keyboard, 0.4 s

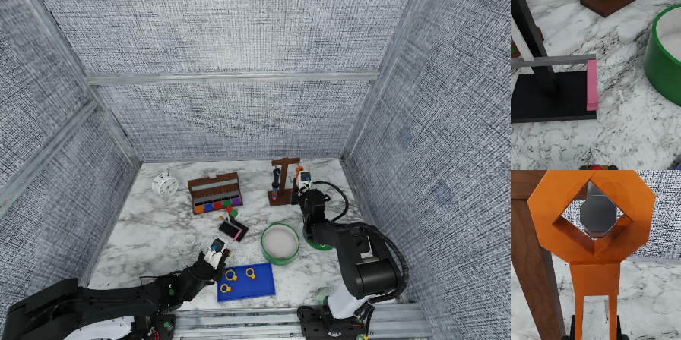R 168 689 524, -13 19 97, 99 -1 14, 29. L -117 757 265, 47 46 75, 83 5 -55, 12. Camera 846, -1 76 66, 100 1 0

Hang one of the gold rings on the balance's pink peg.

R> x2 L> d1 f4 w9 k1 q1 x12
